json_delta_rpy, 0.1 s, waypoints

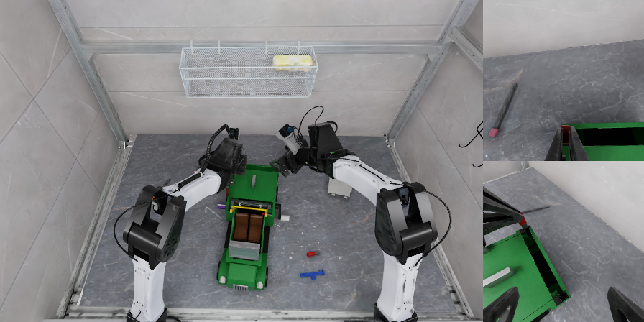R 508 -65 167, 53 63 -57, 77 -64 1, 90. L 523 94 137, 79 -10 -61, -15 -99 -2, 9. Camera -111 65 899, 63 0 -78, 0 -100 0

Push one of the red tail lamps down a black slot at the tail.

{"right": {"position": {"x": -0.5, "y": -0.1, "z": -0.2}, "rotation": {"roll": 0.0, "pitch": -0.1, "yaw": 0.0}, "grip": 0.97}, "left": {"position": {"x": 0.0, "y": 0.0, "z": -8.0}, "rotation": {"roll": -0.1, "pitch": 0.0, "yaw": 0.3}, "grip": 0.00}}
